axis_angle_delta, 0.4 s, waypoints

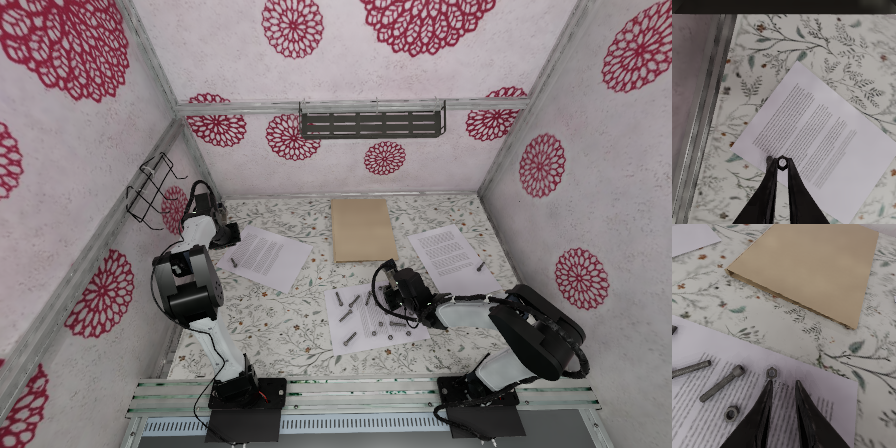R 297 -103 33, 65 31 -69, 47 -88 4, 24. L 444 425 100, 40 1 -92, 24 -97 10, 12. Camera -125 61 880, 63 0 -77, -1 -100 -1

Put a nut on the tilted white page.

right position: 0.0 1.4 0.7; rotation: 0.74 -0.18 0.65 4.5; gripper: 2.5
left position: -1.7 0.7 -2.0; rotation: 0.34 0.84 0.42 5.8; gripper: 0.0
